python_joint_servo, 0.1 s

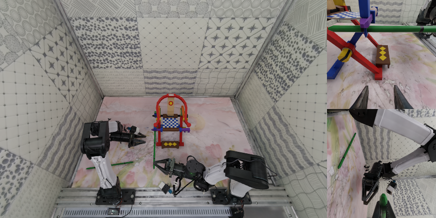R joints 72 96 21 75 -3 -89, 122 89 156, 26 97 -1, 4 0 100, 8. L joints 6 114 61 -59 74 112, 292 175 89, 0 -97 -23, -100 0 3, 37. Camera -118 57 881, 64 -1 -77, 0 -100 0
right.servo_j([1.257, 1.667, 0.366, 1.308, -0.060, -1.548])
right.gripper.move(0.008)
left.servo_j([0.101, 1.993, 1.059, -1.036, 1.300, 1.951])
left.gripper.move(0.037)

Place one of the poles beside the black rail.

right.servo_j([1.207, 1.704, 0.390, 1.317, -0.125, -1.562])
right.gripper.move(0.000)
left.gripper.move(0.038)
